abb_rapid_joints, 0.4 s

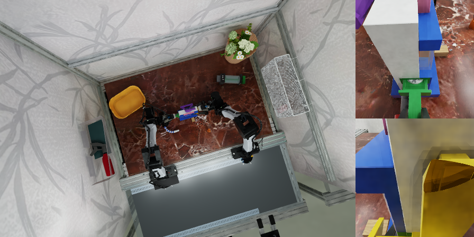R joints 17 126 60 26 -68 -39, 370 -30 52, 1 97 -25, 100 -1 0, 41. L joints -5 118 72 -35 60 81, 368 126 75, 0 -87 -50, -100 2 -3, 11. Camera 285 116 1378, 5 -1 -100, -27 -96 0
T_ROB_R: MoveAbsJ [17.0,126.1,60.0,25.5,-67.6,-38.7], vmax, fine, tool0;
T_ROB_R: g_MoveTo 40.7;
T_ROB_L: MoveAbsJ [-5.2,118.2,72.1,-35.0,60.1,81.4], vmax, fine, tool0;
T_ROB_L: g_MoveTo 11.3;

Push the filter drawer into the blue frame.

T_ROB_R: MoveAbsJ [17.4,126.1,60.1,25.3,-67.7,-39.1], vmax, fine, tool0;
T_ROB_R: g_MoveTo 29.6;
T_ROB_L: MoveAbsJ [-5.7,116.9,70.8,-33.4,59.0,78.9], vmax, fine, tool0;
T_ROB_L: g_MoveTo 5.6;
